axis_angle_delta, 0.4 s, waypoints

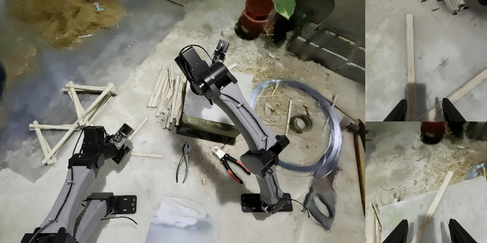R 455 -92 250, 65 -34 -69, -48 -88 -2, 54. L 234 254 52, 38 -35 -86, -64 -77 3, 47. Camera 68 23 894, 30 0 -95, -1 -100 0

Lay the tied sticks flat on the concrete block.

right rotation: -0.32 -0.94 -0.13 0.4; gripper: 5.4
left position: 2.6 0.7 1.0; rotation: 0.05 -0.70 0.72 3.4; gripper: 4.6
